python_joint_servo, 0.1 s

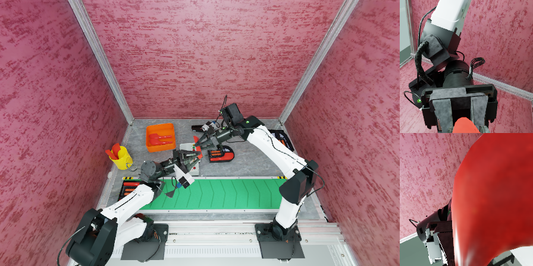R joints 35 106 109 -54 -62 57, 271 64 333, -25 89 -38, -15 -42 -89, 19. L joints -25 64 25 64 48 57, 221 64 341, 24 -93 29, -16 -33 -93, 19. Camera -120 67 892, 64 -1 -77, -1 -100 1
right.servo_j([0.605, 1.848, 1.902, -0.949, -1.075, 0.998])
right.gripper.move(0.019)
left.servo_j([-0.439, 1.116, 0.440, 1.120, 0.829, 0.993])
left.gripper.move(0.019)

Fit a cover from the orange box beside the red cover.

right.servo_j([0.603, 1.839, 1.902, -0.958, -1.074, 0.992])
right.gripper.move(0.006)
left.servo_j([-0.433, 1.115, 0.444, 1.122, 0.831, 0.991])
left.gripper.move(0.000)
